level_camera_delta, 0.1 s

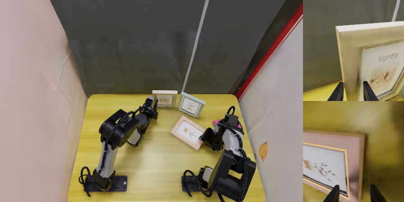R 270 936 309, -31 93 21, 74 38 -55, 43. L 14 870 511, 39 1 92, 92 -2 -39, 27. Camera 966, 0 86 51, 100 0 0

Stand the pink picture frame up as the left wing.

R501512504501499499501 L500500500500500500473
